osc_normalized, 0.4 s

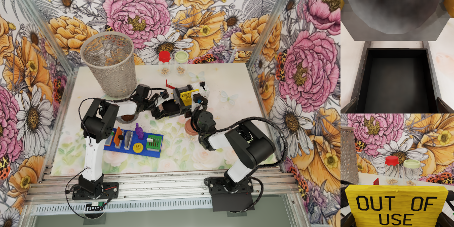R 377 -136 179, 97 26 2, 26 -97 -1, 88. L 421 -23 26, 21 -80 -57, -97 -25 -1, 86. Camera -155 -19 937, 51 -2 -86, -4 -100 0

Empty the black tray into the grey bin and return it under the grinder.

[0.000, 0.000, -0.002, -0.006, 0.008, -0.001, -0.61, 0.002, 0.001, -0.002, 0.002, 0.016, 0.010, -1.00]
